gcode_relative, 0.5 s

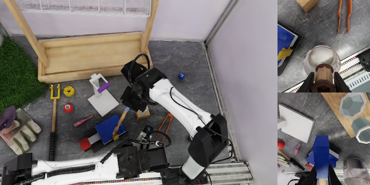R 282 -63 135, -2 27 -96, -47 -85 -23, 17. L 95 -88 132, 30 -18 -94, -50 -87 1, 32. Camera 5 -6 865, 42 -13 -90, -6 -99 11

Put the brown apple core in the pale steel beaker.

T1 G91 G1 X0.0 Y0.0 Z0.0 A0.0 B0.0 C0.0 S0.0
T2 G91 G1 X0.4 Y-1.0 Z0.8 A0.0 B0.1 C-0.1 S28.0
